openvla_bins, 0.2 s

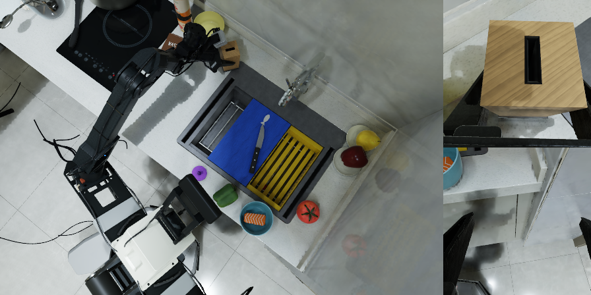R 113 451 897, 64 -45 62, 67 73 -16, 93. L 28 -336 1124, 84 -12 53, 25 95 -19, 58. Camera 1320, 0 -19 -98

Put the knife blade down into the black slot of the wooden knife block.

128 128 128 128 128 128 255 128 128 127 129 128 128 47
